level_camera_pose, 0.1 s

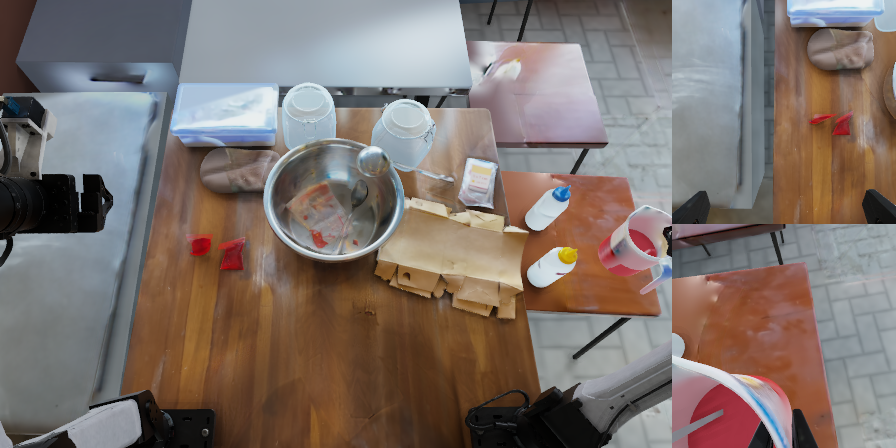R 689 854 368, 6 78 62, 99 6 -16, 13. L -334 536 270, 0 88 48, 100 0 1, 95. Camera 861, 1 91 41, 100 -1 0
R672714342506578562599506484013 L417634318500588548600500501095

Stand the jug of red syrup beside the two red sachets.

R672710344504575565599507485000
